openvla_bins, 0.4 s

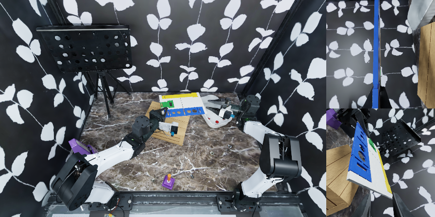R 237 -19 788, -96 -22 16, 15 -92 -35, 35. L 11 8 771, 56 -62 55, -3 64 76, 4. Camera 871, 1 -63 -78

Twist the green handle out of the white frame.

128 128 128 128 128 128 95 128 128 128 128 128 128 0
